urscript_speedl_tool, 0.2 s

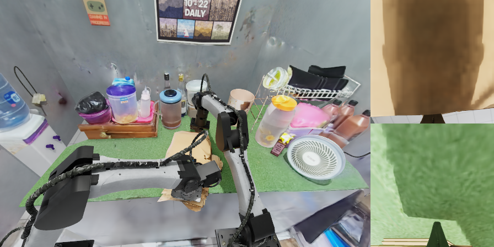R 95 610 578, -6 100 -2, 98 5 -19, 0. L 30 592 246, 4 97 24, 98 1 -20, 0. Camera 637, 3 67 74, 100 -4 0

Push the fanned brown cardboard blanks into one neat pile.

speedl(in_tool([-0.075, -0.002, 0.012, -0.09, -0.27, 0.01]), a=5) # right
rq_move(255) # right
speedl(in_tool([0.003, -0.003, -0.002, 0.01, -0.02, 0.01]), a=5) # left
rq_move(255) # left
